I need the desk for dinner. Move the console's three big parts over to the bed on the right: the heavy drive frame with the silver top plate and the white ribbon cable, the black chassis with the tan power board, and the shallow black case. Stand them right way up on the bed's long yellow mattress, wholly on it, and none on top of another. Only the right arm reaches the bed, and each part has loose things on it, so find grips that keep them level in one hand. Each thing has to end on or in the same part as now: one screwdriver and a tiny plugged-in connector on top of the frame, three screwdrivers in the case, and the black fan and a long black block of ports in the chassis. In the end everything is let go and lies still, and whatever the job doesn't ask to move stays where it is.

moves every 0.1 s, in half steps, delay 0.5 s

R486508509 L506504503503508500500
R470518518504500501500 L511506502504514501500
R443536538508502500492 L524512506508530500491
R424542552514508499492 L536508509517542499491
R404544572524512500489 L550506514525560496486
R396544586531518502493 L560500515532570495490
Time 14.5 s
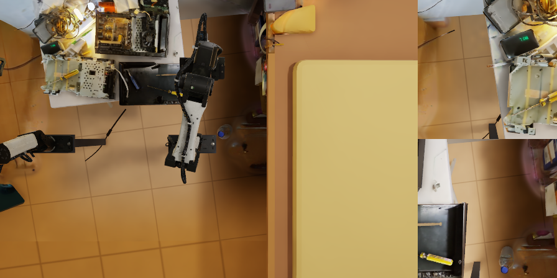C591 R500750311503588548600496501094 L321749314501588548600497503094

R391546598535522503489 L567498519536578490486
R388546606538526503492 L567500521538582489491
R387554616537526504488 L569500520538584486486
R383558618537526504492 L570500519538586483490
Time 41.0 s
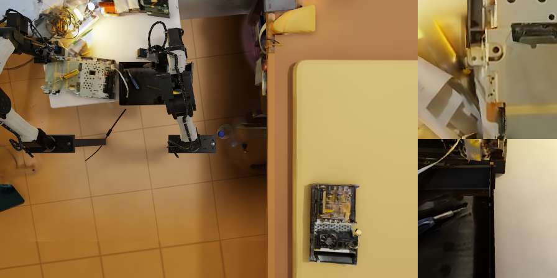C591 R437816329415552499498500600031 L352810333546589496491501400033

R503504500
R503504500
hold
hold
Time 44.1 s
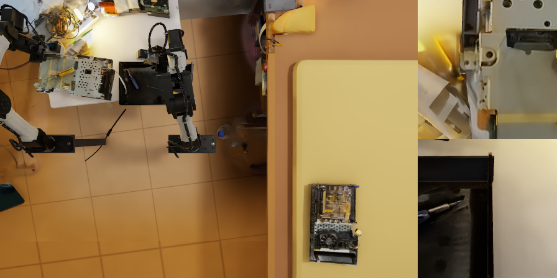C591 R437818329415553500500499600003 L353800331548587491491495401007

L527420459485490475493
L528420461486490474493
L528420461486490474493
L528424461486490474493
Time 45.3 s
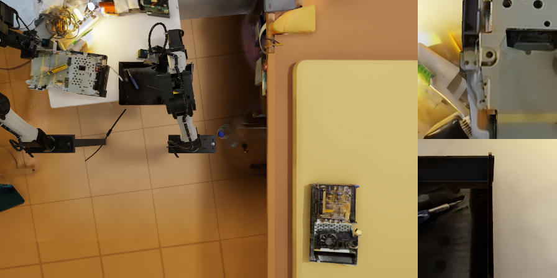C591 R437818329415553500500499600003 L351791332547588494492497400007

L507504501
L504504501
L504504501
L504504501
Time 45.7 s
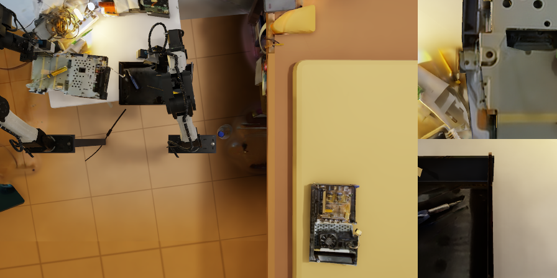C591 R437818329415553500500499600003 L353787328552585490493493400007

L504504501
L504502501
L504502501
L504502501
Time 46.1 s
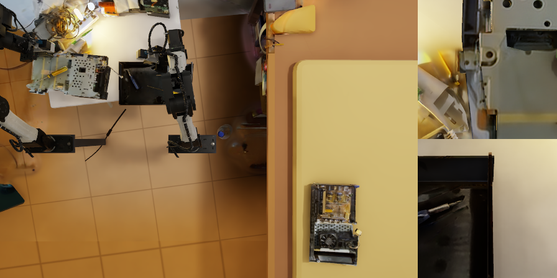C591 R437818329415553500500499600003 L353787328553584490494493400007

L504502501
L504502501
L504502501
L504502501
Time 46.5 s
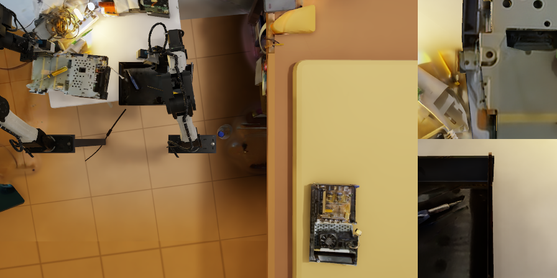C591 R437818329415553500500500600003 L353787328553584490494493400007

L504502501
L504502501
L504502501
L504502501
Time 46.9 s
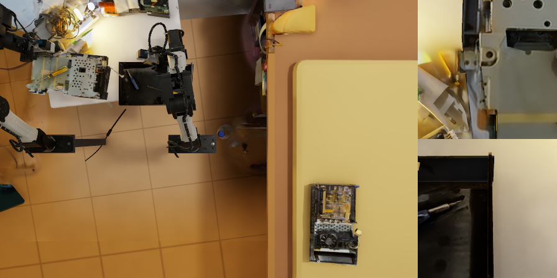C591 R437818329415553500500500600003 L353787328553584490494493400007

L504502501
L504502501
L504502501
L504502501
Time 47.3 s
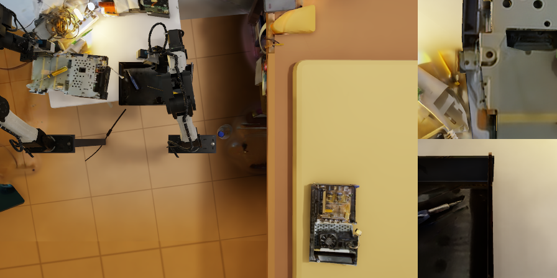C591 R437818329415553500500500600003 L353787328553584490494493400007

L504502501
L504502501
L504502501
L504502501
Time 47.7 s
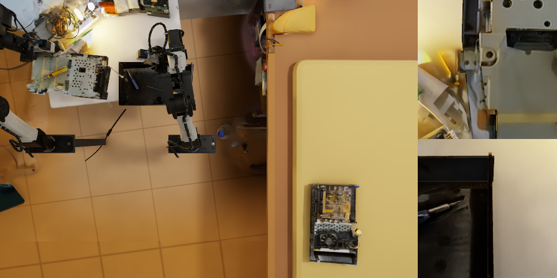C591 R437818329415553500500500600003 L353787328553584490494493400007

L504500501
L504500501
L504500501
L506500503
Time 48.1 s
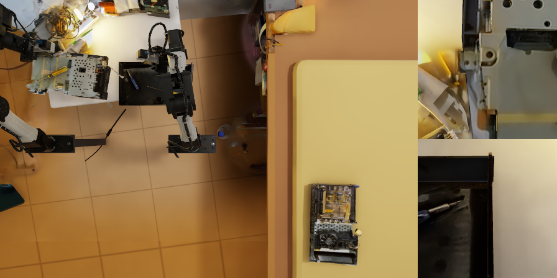C591 R437818329415553500500500600003 L353787328553584490494493400007

L506500503
L506498503
L504498501
L506496500
L506496500
R505476494499498504498 L506496500
R511452488495498506498 L506496500
R533446485493496507498 L506496500
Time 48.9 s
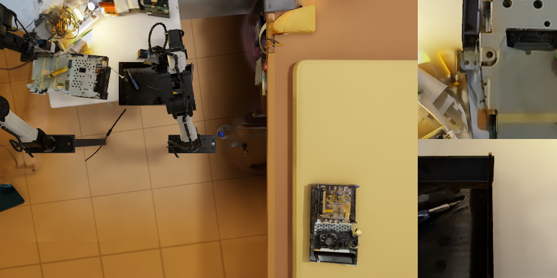C591 R437818329415553500500500600003 L353787328553584490494492401007

R552440485495494509498 L506496500
R572440490496496510498 L506496500
R577442487496496510498 L506496500
R572436487495496512498 L506496500
R566430488493496510498 L506496500
R556434495496496510498 L506496500
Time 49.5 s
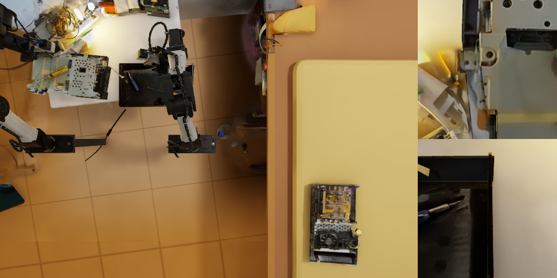C591 R439815327416554497499504600003 L353787329553584490494492401007

R549446497495498509498 L506496500
R535466494496496507498 L506496500
R525484493495496506498 L506496500
R515498490492496506498 L504496501
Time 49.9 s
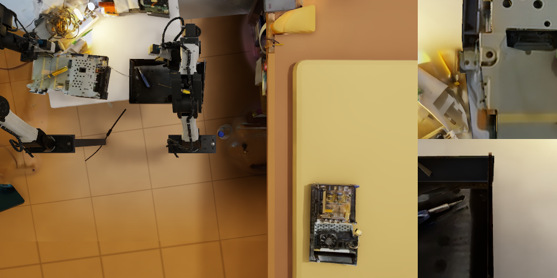C591 R452808330416554499501503600003 L353787329553584490494492401007

R509506487489498506498 L503496500
R507508487489498506498 L504496501
R505508488490500505498 L506496500
R505508491490500505498 L506496500
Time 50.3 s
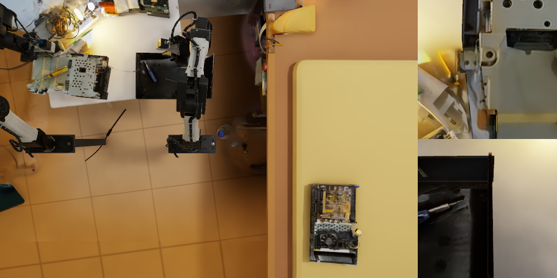C591 R460799333416554502501498600003 L353787329553584490494492401007

R505508491490500505498 L504496501
R504508493490500505498 L503496500
R503502494494500503498 L503496500
R498496496 L506496500
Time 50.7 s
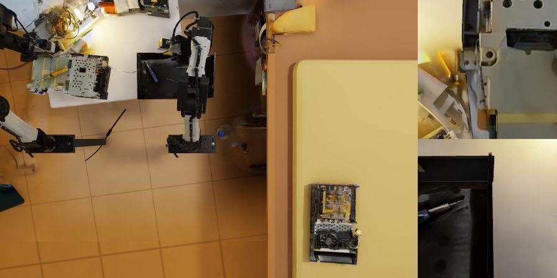C591 R461798333416554501499498600003 L353787329553584490494492401007

R499494499 L506496500
R497494500 L506496500
R499496501 L504496501
R499496501 L504496501
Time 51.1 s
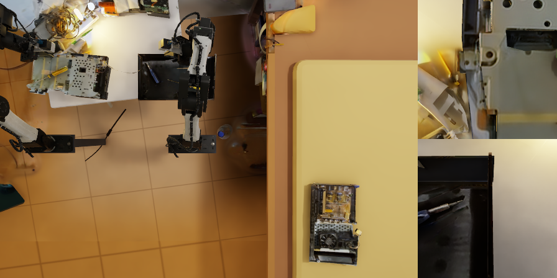C591 R462799332415553499499501600003 L353787329553584490494492401007

R499496501 L504496501
R499496501 L504496501
L504496501
L504496501
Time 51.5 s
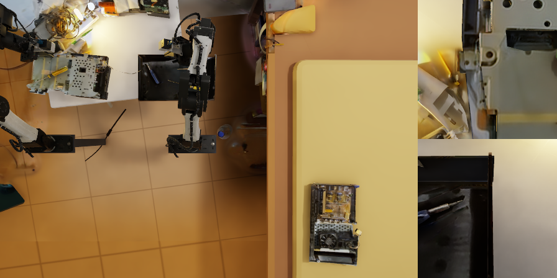C591 R462799332415553498499502600003 L353787329553584490494492401007

L504496501
L506496500
L506496500
L504496501
L503496500
R512494508501510501498 L503496500
R523488516500520503498 L506496500
R543478527501534501498 L506496500
R558470532503544500498 L506496500
R576456535506556497498 L514498508504492496493
R589448542507564495498 L525496517507482495493
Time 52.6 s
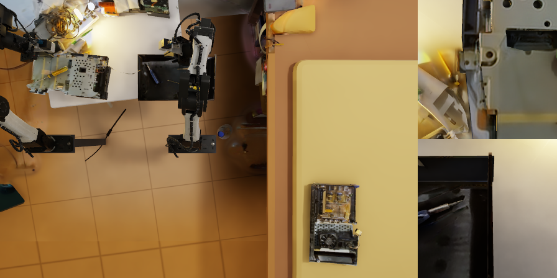C591 R462799332415552498499502600003 L353787329553584490494492401007

R605444545508574497498 L535496527513470495493
R615444547510578495498 L544486535520464496493
R621448543510582495498 L555466540528458496493
R623448541511582491498 L560446547537452496493
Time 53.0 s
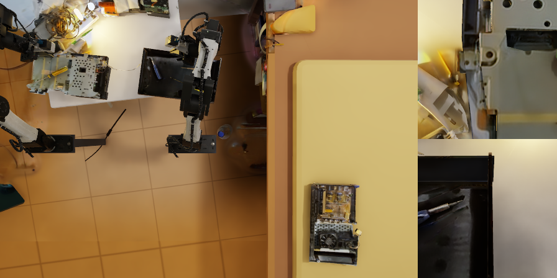C591 R469797335415552511515504599003 L353787329553584490494492401007

R627450536512584490498 L563436553542450493493
R631450532512586490498 L563434561545448493493
R636448527514588488498 L564430570548446490493
R638448524515590487498 L564424581555444488493
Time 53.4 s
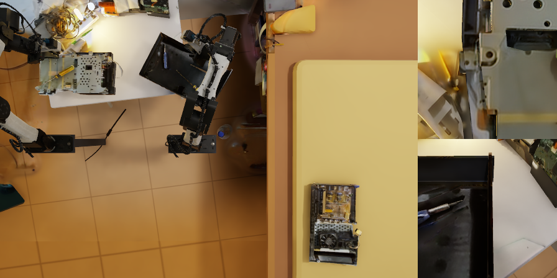C591 R485788338425552541550503587003 L358792329553585494506489401007

R641446519519590485498 L566412588559442484493
R645444511521592484498 L569396599564442481493
R647440506522592482498 L572380608570440475493
R650436500523594481498 L575366613577438470493
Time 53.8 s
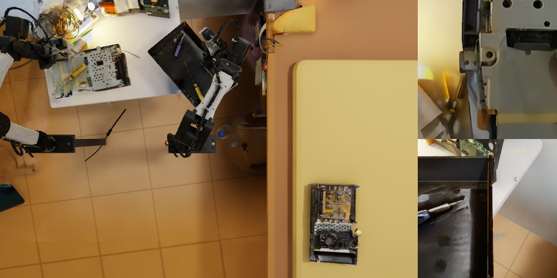C591 R501782338447554566579504561003 L368790326552585506526492404007

R651430493526594478498 L579356614579436464493
R655426486527596476498 L582344617582434461493
R660420477529596475498 L587332621585432456493
R667412470530596473498 L588322625587430450493
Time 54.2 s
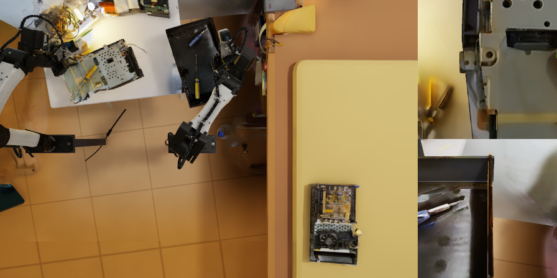C591 R517780337477557579597505525003 L376791323545588516547492412007

R671410457531596472498 L591310625590428444493
R675406447533596470498 L594300628591424440493
R679402434533594468498 L594300625591424437493
R684398425533592465498 L595300624589422433493
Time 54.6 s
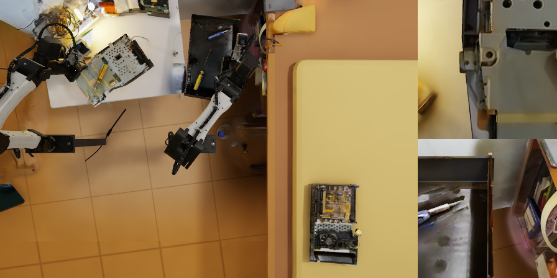C591 R533779332510559580599503486003 L385793320538589525565494424007

R689396413530590462498 L600304625589420433493
R695396408528588461498 L604308626589420430493
R694398399527584459498 L608324630589422430493
R691400391524580457498 L613336632589426430493
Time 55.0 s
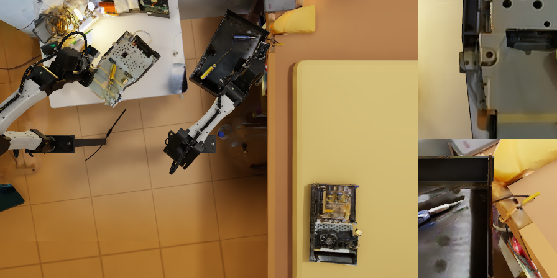C591 R549779325537561570588501453003 L393793317530589533578497437007

R687404384521576457498 L606352639591436431493
R684406378518574454498 L603362647595446433493
R684410381515570454498 L595366656597456434493
R684412384513566457498 L594380661598462435493
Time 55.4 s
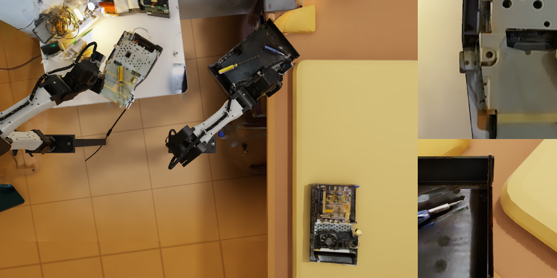C591 R570779310561562550564500423003 L400793311523589540589498455007

R689414399510558457498 L592394659598464438493
R688416412508550459498 L591408655595466441493
R686426435506538462498 L589418654595468444493
R684438452503528467498 L588428652594468445493
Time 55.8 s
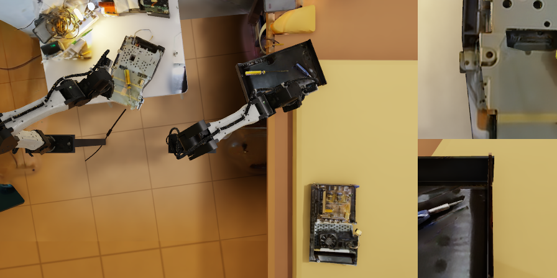C591 R595780289575562524532498405003 L406800307516590541594498467007

R677442468502520469498 L579446644589470454493
R669444477502516469498 L569464637583472460493
R655438483501514463498 L559486628577474470493
R645434487503512459498 L548510618571476479493
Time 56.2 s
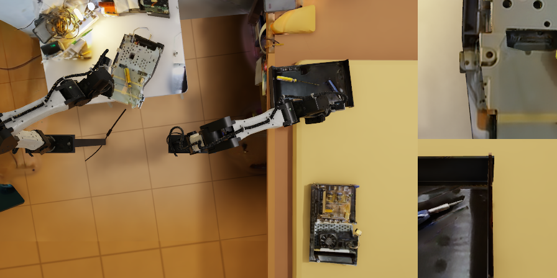C591 R619780275579561507510498401003 L406799308517589542595497469007

R609452492501510457498 L538528609565478486493
R579470491503510456498 L529544601561480493493
R551480490500510462498 L523552595558482496525
R549474491500510459498 L518558593555482499525
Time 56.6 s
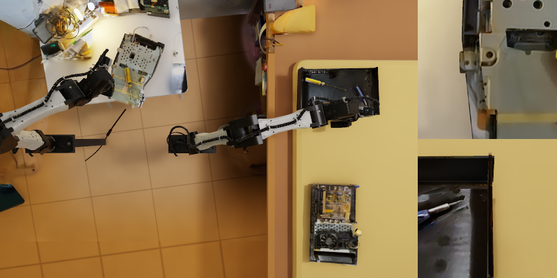C591 R644781271580560502503499400003 L406799308517589542595496469007

R548464490500510459498 L508550586553482505518
R546462491500510459498 L492516577549482512500
R539468487499510466498 L494454577554482506500
R532474486496510472498 L489428571554482509500
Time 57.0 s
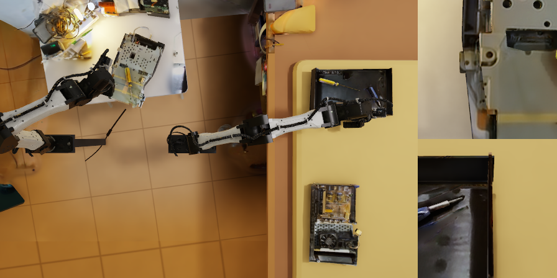C591 R655785271581558501502500400003 L407800309518588543595496470010

R528484485495510479498 L480392566554484509500
R523496484494510483498 L473356565554484509500
R523500484492510485526 L439342560551484509500
R522502482492510485526 L402354553544484511500
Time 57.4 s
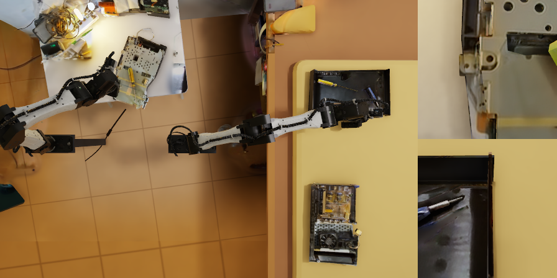C591 R656789271583556502502500400003 L408811309517589542595496470031

R520500481491510486518 L355376551539482517500
R519498479491512486500 L328390559535480518500
R511488480490512488500 L316400561532482519500
R506474479488512489500 L312410555528484523500
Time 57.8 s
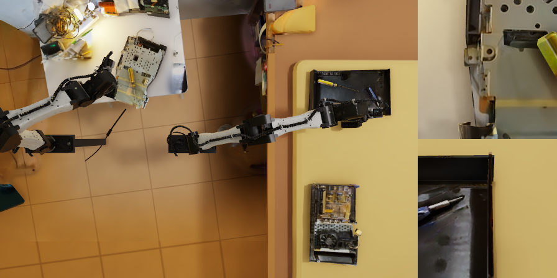C591 R657790272583556502503500400006 L407802308517589543595497469031

R489432479490514485500 L312418550525486526500
R474386481489514479500 L314418548524486527500
R431346483492514476500 L321412552525488526500
R397316481492516473500 L324410552525488526500
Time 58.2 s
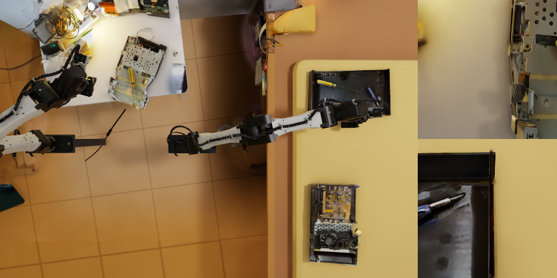C591 R656790272582557502503500400027 L389782307518588544597493475031

R371312484493516475500 L343424548524492527500
R364326491493516478500 L360438545521494530500
R362350493492518482500 L391454541518498530500
R362374487491518489500 L410466542517500532500
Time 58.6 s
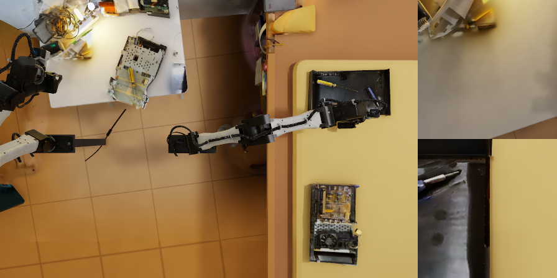C591 R651790271578562501503498400027 L362771306515590541598490485031

R363380483491520489500 L428482548517500535500
R361376480491520489500 L436494555517498538500
R361376480492520488500 L437496562518496539500
R362376478492518488500 L436494566521494539500
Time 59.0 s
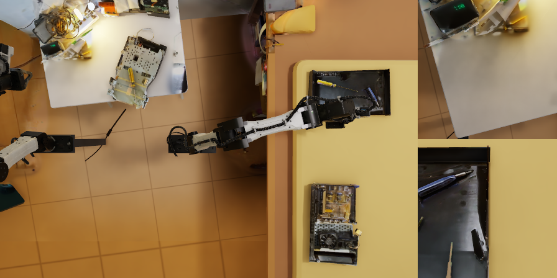C591 R628765270580560502503499400027 L343760305517589542599485493031

R380382479494518486500 L433494569523492540500
R397386478494518483500 L433492569524492542500
R428412477494520483500 L435490568526490540500
R454434476492520485500 L435486565527488539500
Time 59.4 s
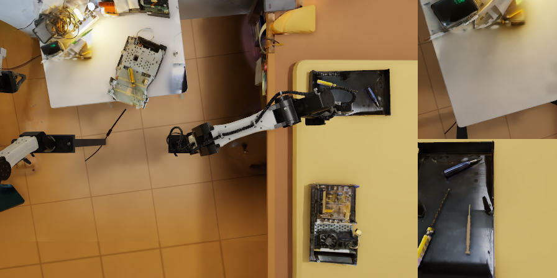C591 R603746272579562502503500400027 L341758302521590539598481491031

R485456475492520485500 L440484559525486534500
R505464477492518482500 L447484552524486530500
R518464481493518478500 L455486543519488526500
R523460484495516476500 L462488535516488521500
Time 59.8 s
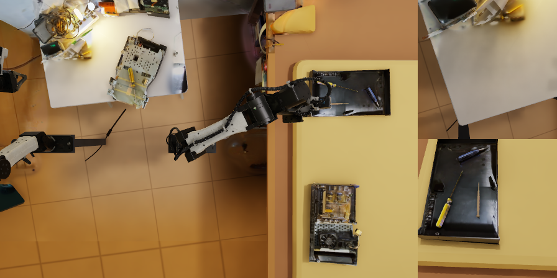C591 R582731274578563504504501400027 L341759303521591537598482488031

R525458485496516475500 L468492525512490517500
R526456486495514473500 L475494518509492514500
R525456488496514475500 L481498509505494510500
R526458489498512476500 L487502502502496507500
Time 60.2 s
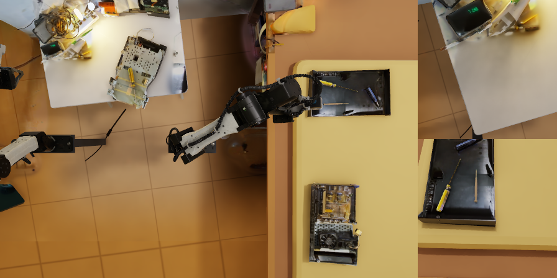C591 R575729273575566501502499400027 L338758307514590542599490488031

R525462491499510477500 L493502499
R522466493502508480500 L498504496
R517474497502506486500 L501504496
R510482498501502490500 L503504497
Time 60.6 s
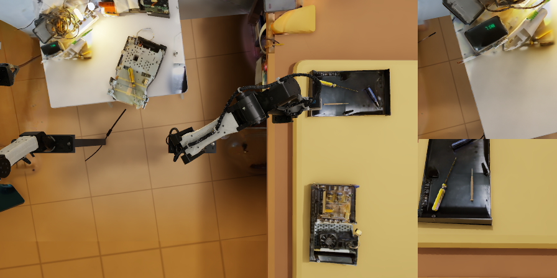C591 R574729272575566499501497400027 L335757311507588548600497491031

R503490500 L504504496
R501496501 L503504497
L503502497
R499506501
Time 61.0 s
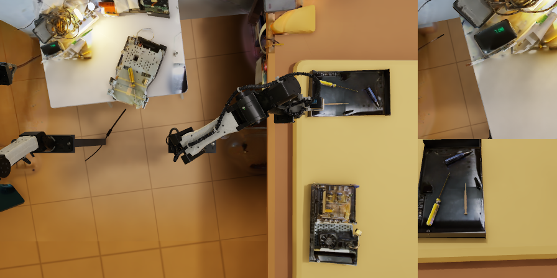C591 R577726271579561495497496400027 L333756311504587549600500492031

R499508501
R499508501
R499508501
R499508501
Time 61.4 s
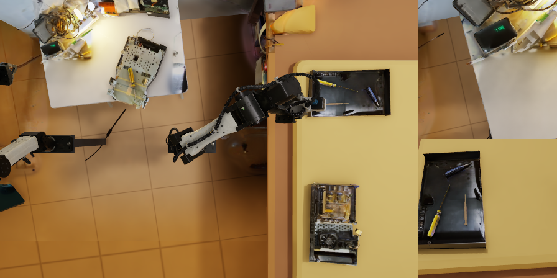C591 R578723271582557494495497400027 L333757311504587548600500492031

R499508501
R499508501
R499508501
R485516513500494506500
R470524524500488506500
R441536546500476508500
R419540564503466508500
R397548585505456510500
R386556596506450511500
R376564598505448513500
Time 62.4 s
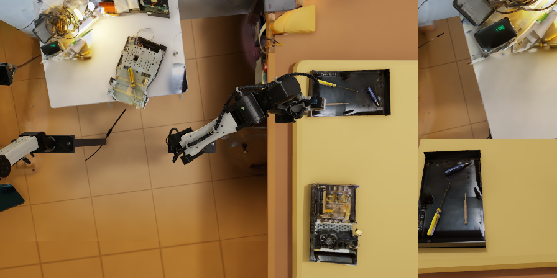C591 R577724271582557495496496400027 L333757311504587548600500492031

R372566597503450514500
R368566590503454514500
R364566582503458517500
R361568568502464515500
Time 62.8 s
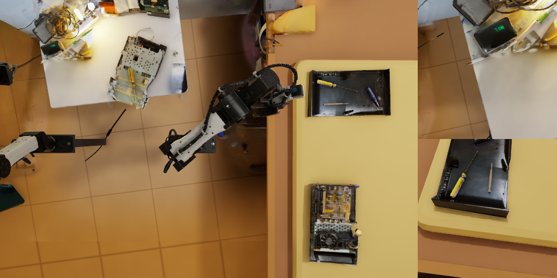C591 R562733281577563509516494402027 L333757311504587548600500492031

R359568558499470516500
R357568545498474514500
R360568534496480513500
R359568520493484510500
